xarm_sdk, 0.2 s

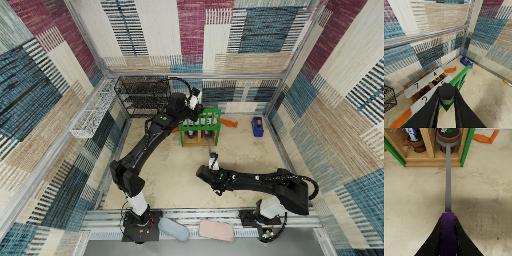R 240 -69 84, 73 0 -69, 0 -100 -1, 21. L 433 -4 381, 67 -66 -35, -70 -72 1, 22. Camera -124 30 897, 64 1 -77, -1 -100 -2
right.set_servo_cartesian([240.2, -68.8, 83.6, -179.5, -46.7, -0.4])
right.set_gripper_position(193)
left.set_servo_cartesian([433.4, -4.4, 381.3, 178.5, -69.4, -42.9])
left.set_gripper_position(202)

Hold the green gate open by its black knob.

right.set_servo_cartesian([251.5, -59.5, 80.6, -175.7, -45.6, -1.7])
right.set_gripper_position(0)
left.set_gripper_position(0)
